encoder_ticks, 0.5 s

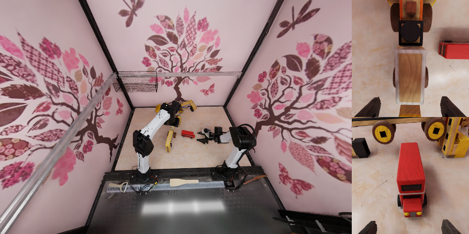R joints -1 106 30 27 -67 -44, 305 -154 42, 27 92 -29, 95 -29 -4, 69. L joints -34 109 112 -81 -5 -20, 336 90 201, 22 -4 -98, -25 -97 -1, 64. Camera -140 80 871, 64 -3 -77, -4 -100 0
2040,3256,2392,2357,1287,1551,69,1665,3285,3325,1126,1995,1826,64

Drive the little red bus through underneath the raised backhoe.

2039,3292,2395,2426,1273,1555,70,1665,3285,3325,1126,1995,1826,64
